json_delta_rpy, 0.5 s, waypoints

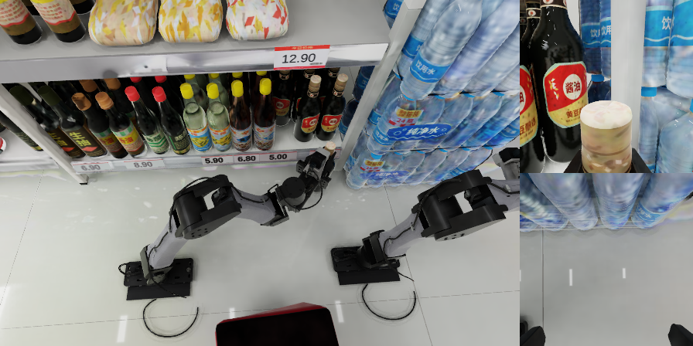R 103 -591 88, 46 1 -89, -1 -100 -2, 92. L 264 -205 74, 75 -64 16, -65 -76 -1, 29. Camera -168 22 787, 47 -3 -88, -7 -100 0

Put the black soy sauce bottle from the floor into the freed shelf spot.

{"right": {"position": {"x": 0.1, "y": 0.2, "z": 0.2}}, "left": {"position": {"x": 0.5, "y": -1.6, "z": 32.6}, "rotation": {"roll": 1.8, "pitch": 1.0, "yaw": -0.2}, "grip": 0.00}}
